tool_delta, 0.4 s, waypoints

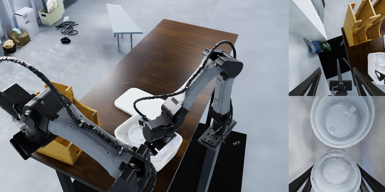R 45 891 715, -27 94 20, 65 3 76, 90. L -308 611 500, -37 87 32, 63 -2 77, 75. Camera 939, 0 65 76, 100 0 0

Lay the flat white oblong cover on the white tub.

R506502484497500499503 L497563533487490496425
